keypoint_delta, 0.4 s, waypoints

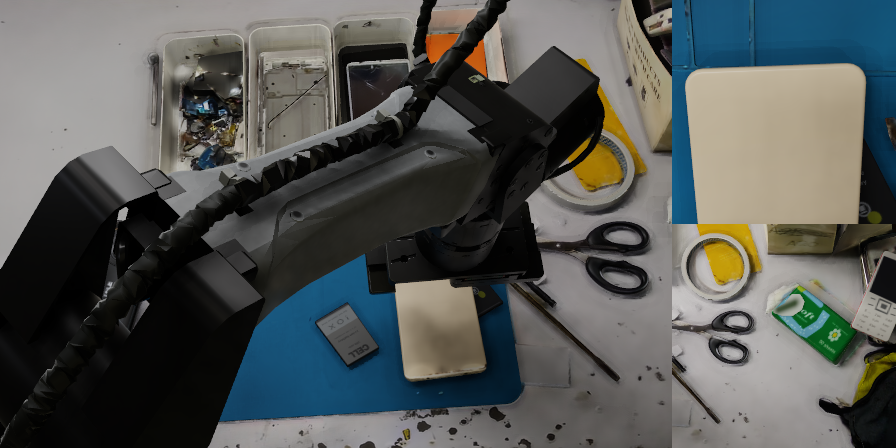R 286 382 272, 1 87 48, 100 0 -1, 93. L 60 645 306, -2 99 15, 100 1 8, 85. Camera 704, -4 88 48, 100 4 0

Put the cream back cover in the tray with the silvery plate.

R500500500 L497486486505500496496500494
